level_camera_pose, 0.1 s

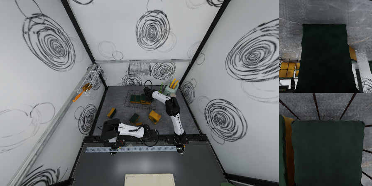R 120 829 575, 4 94 35, 99 1 -12, 52. L -4 799 241, -16 76 63, -97 -2 -23, 54. Camera 889, 0 77 64, 100 0 0
R530707394504594535599501488052 L499700310484576563403498477054

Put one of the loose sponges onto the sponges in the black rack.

R530707394503593536599501488019 L500699311485577563403500477019
